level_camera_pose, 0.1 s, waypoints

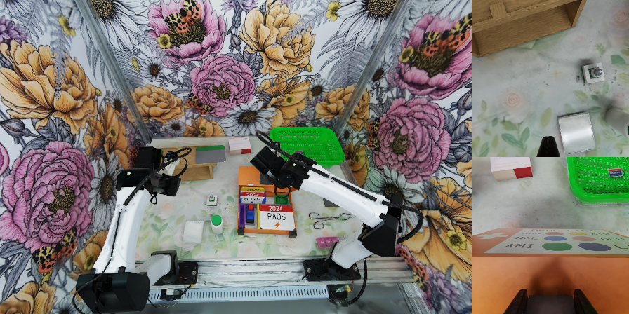R 138 626 446, 3 77 63, 100 -1 -4, 40. L -234 645 402, 11 88 46, 97 0 -23, 0. Camera 881, 0 76 65, 100 0 0
R534657362503577563600499496040 L441661351511588546597500477000

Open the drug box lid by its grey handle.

R534658387503576565600499496037
